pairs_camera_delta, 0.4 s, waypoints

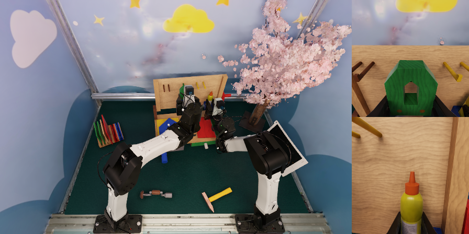R 178 -82 908, -23 -89 39, 97 -17 17, 26. L 43 -96 803, -13 -76 64, 99 -9 9, 52. Camera 897, 1 -63 -77

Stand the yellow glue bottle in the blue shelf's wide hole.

R: grip=-26 | L: position x=-1 y=-9 z=+4 rotation rx=+0.2 ry=+0.2 rz=-0.1 grip=-42
